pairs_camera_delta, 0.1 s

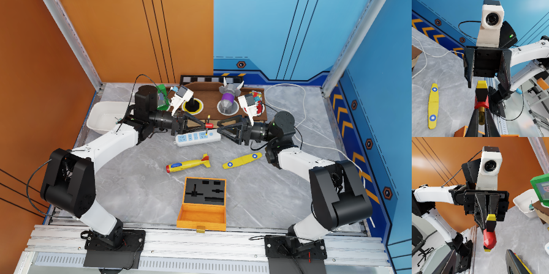R 47 -31 760, -99 -11 0, 5 -39 92, 54. L -14 -37 772, 99 15 3, -2 34 -94, 8. Camera 905, -2 -54 -84

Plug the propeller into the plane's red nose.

R: position x=-4 y=-3 z=+6 rotation rx=+0.2 ry=+0.3 rz=+1.3 grip=-1 | L: position x=-4 y=-5 z=-7 rotation rx=+2.3 ry=+1.8 rz=+0.0 grip=-8
